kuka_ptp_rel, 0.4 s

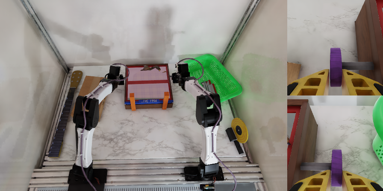R joints 10 131 100 -13 4 5, 604 -227 77, 72 4 -70, 4 -100 -1, 12. L joints -14 133 102 -14 -10 -10, 599 177 77, 72 -1 -70, -1 -100 0, 12. Camera -104 1 986, 52 0 -85, -2 -100 -1

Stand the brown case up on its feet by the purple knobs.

R: PTP_REL {A1 0.22, A2 -6.10, A3 -0.34, A4 -5.41, A5 0.45, A6 0.09}
R: GRIP(0.0)
L: PTP_REL {A1 -0.53, A2 -5.93, A3 -0.15, A4 -5.35, A5 -0.23, A6 -0.45}
L: GRIP(0.0)
